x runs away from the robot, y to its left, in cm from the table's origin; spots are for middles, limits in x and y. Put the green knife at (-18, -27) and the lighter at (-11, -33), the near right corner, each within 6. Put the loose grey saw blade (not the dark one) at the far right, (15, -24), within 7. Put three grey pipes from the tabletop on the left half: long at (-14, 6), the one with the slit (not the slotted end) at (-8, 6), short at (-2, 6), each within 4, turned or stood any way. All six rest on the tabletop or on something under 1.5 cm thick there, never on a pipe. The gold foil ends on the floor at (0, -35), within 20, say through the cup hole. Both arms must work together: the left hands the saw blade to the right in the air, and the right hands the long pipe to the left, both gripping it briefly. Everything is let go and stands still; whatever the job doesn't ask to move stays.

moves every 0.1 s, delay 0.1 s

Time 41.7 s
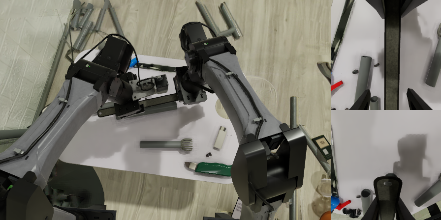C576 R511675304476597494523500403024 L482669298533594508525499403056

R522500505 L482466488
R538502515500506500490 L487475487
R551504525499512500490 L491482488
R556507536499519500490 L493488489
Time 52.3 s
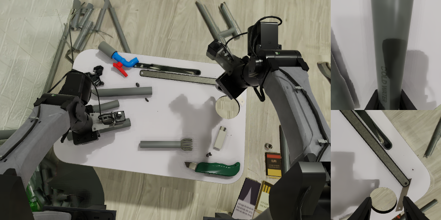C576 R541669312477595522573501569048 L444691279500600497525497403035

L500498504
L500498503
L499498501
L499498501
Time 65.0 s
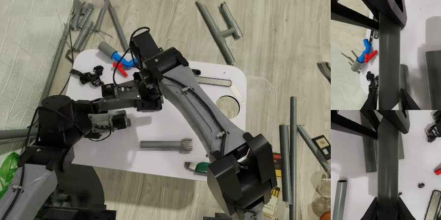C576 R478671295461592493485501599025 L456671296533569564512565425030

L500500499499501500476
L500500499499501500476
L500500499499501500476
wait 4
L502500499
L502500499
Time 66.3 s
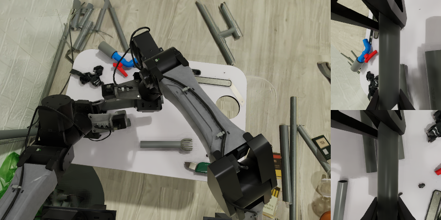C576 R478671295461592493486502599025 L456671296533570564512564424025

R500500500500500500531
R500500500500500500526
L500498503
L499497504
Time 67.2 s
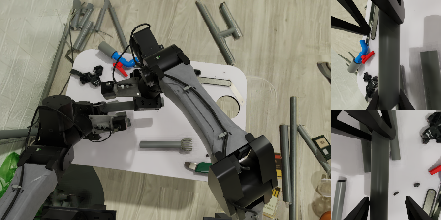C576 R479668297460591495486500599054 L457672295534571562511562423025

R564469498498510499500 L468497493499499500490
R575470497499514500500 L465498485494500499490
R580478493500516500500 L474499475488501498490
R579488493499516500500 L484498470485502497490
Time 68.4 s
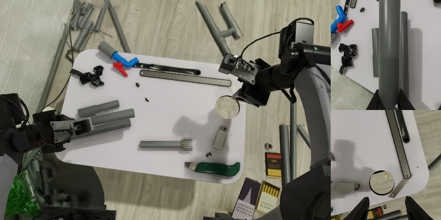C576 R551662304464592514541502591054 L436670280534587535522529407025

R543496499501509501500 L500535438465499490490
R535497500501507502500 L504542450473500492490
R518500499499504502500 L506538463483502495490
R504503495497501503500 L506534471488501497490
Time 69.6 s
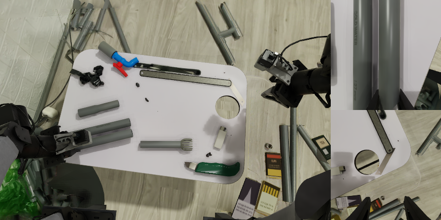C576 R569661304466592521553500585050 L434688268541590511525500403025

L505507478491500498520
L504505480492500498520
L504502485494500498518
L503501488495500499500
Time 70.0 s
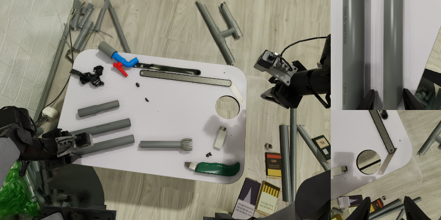C576 R569661304465592520553501585050 L435689265542590507525496403043

L502500491496501499500
L501500495
L500499498
L500500500
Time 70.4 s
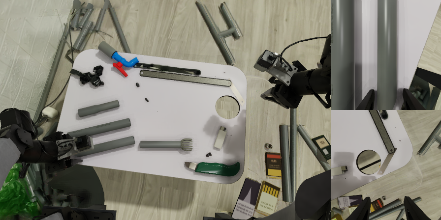C576 R569661304465592520553501585050 L435690262543590503524492403043

hold
L499499502
L499499502
L499499502
L499499502
L499499502
L499499502
L499499502
L500499502
L500499502
L500499502
L500491502
L500482501
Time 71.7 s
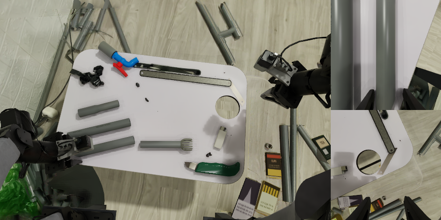C576 R569662304465592520553502585050 L435690262543590503524492403043

L500464502501499501500
L500450502
L499437516501491505500
L499432527499485508500
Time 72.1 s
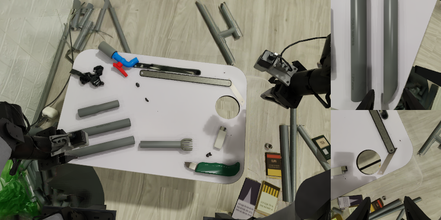C576 R569662304465592520553502585050 L434679265541591506525495403043

L498441536496478510505
L498450539495474511505
L497466532493474509500
L496477527493476508500
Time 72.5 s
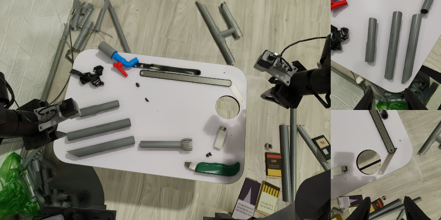C576 R569662304465592520553502585050 L432658279530594515540502408048

L497490514494483505500
L498496505496489503500
L499500500497493502500
L500500502499496502500
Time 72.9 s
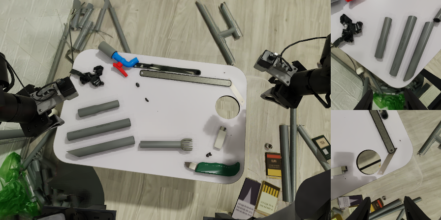C576 R569662304465592520553502585050 L431654284523596513553499415048

L501500504500497501500
L501499505
L501499505
L501499504
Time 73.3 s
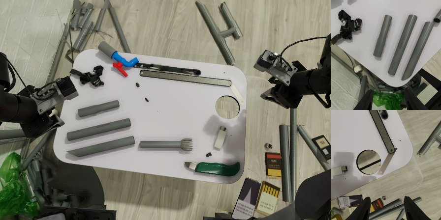C576 R568662304465592520553502585050 L431655283522597512555498417048

L500500504
L500500503
L499500503
L499500503
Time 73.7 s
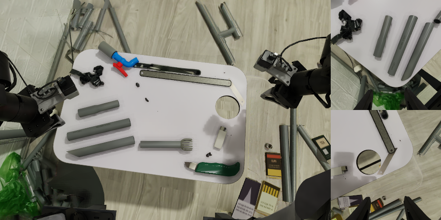C576 R568662304465592520553502585050 L431655284522597512556497417048

L499500503
L499500503
L500500502
hold
hold
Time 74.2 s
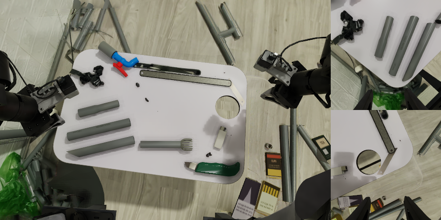C576 R568662304465592520553502585050 L431655284522597513556499417048

hold
hold
hold
hold
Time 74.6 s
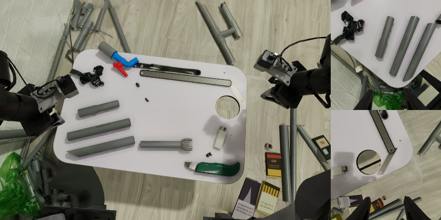C576 R568662304465592520553502585050 L431655284522597513556499417048

hold
hold
hold
hold
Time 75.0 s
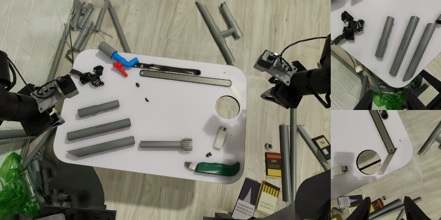C576 R568662304465592520553502585050 L431655284522597513556499417048

done
